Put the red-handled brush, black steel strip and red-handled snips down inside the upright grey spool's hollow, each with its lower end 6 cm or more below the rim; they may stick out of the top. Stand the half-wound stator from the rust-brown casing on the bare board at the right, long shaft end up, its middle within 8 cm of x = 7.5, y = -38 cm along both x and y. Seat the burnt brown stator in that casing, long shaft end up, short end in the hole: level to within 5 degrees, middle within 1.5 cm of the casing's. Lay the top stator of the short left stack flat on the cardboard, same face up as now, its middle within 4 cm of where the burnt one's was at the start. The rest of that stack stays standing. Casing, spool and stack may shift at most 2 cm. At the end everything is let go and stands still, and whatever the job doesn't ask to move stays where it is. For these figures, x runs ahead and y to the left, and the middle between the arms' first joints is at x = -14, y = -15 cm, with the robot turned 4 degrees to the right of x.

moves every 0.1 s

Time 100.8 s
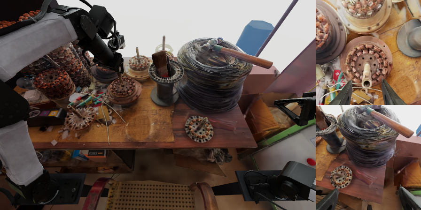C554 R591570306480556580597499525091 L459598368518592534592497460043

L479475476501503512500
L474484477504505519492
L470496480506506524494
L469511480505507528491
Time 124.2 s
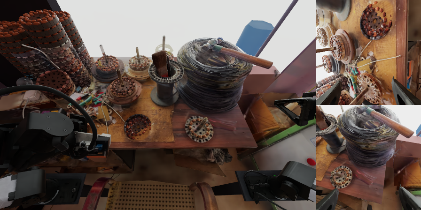C554 R591570306480557580597499525091 L448605301526575561495564423077

L478450497488484477506
L478451497488485478509
L478452496488486478507
L483456495490489480507
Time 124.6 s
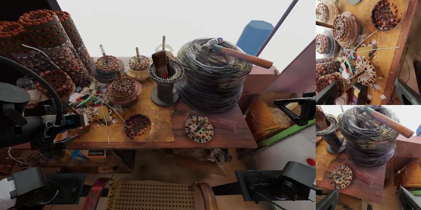C554 R591570306480557580597499525091 L437593301525579556523552417088

L487462494492492482500
L498473494496497486500
L505482495500502490500
L507488496501504494500
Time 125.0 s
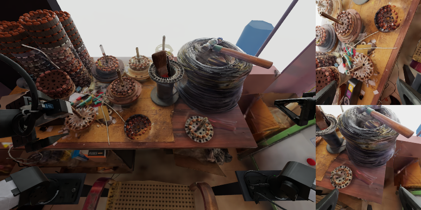C554 R591570306480557580597499525091 L434587300528580553533544417091

L504488497502503495500
L503488498502502496500
L503488499503502496500
L503488499503502496500
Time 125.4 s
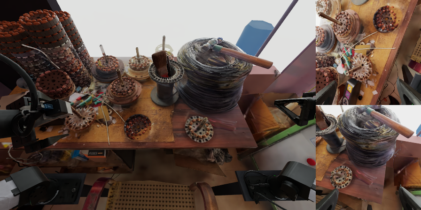C554 R591570306480557580597499525091 L434587300529580552533542416091

L503488499503502496500
L503488500503502496500
L503488500503502496500
L503488500503502496500
L503488500503502496500
L503488500504502496500
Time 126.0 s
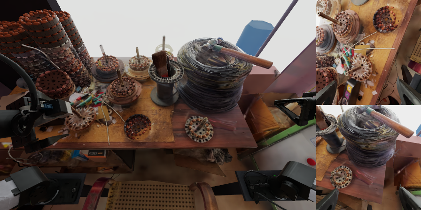C554 R591570306480557580597499525091 L434587300530580552534542416091

L503488500504502497500
L503488500504502497500
L503488500504502497500
L502488500504501497500
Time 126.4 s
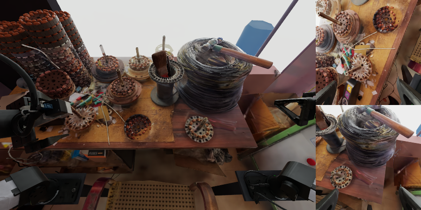C554 R591570306480557580597499525091 L434587300530580552534542416091

L502488500504501497500
L502488500504501497500
L502488500504501497500
L502488500504501497500
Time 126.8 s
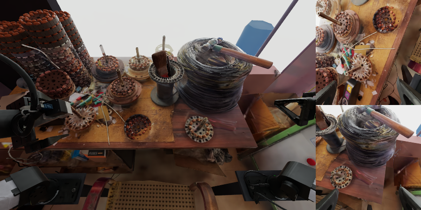C554 R591570306480557580597499525091 L434587300530580552534542416091

L502488500504501497500
L502488500503501496500
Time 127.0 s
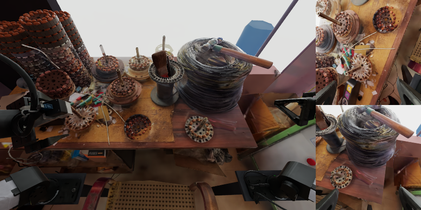C554 R591570306480557580597499525091 L434587300530580552533542416091

done
